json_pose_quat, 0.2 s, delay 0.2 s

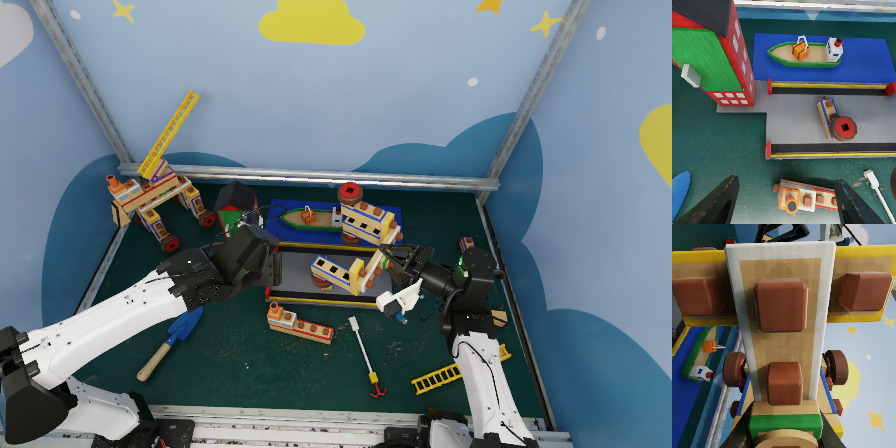R 304 -184 287, 54 84 -6, -4 10 99, 31. L 306 72 233, 68 -13 -72, -6 -99 12, 69. Camera -115 -76 901, 62 -1 -78, 3 -100 3
{"right": {"position": [0.304, -0.184, 0.287], "rotation": [0.223, 0.176, 0.708, 0.647], "gripper": 0.031}, "left": {"position": [0.306, 0.072, 0.233], "rotation": [0.068, 0.928, -0.006, 0.366], "gripper": 0.069}}

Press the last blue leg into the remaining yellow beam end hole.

{"right": {"position": [0.348, -0.224, 0.287], "rotation": [0.281, 0.261, 0.680, 0.625], "gripper": 0.000}, "left": {"position": [0.308, 0.041, 0.189], "rotation": [0.024, 0.923, 0.043, 0.382], "gripper": 0.070}}
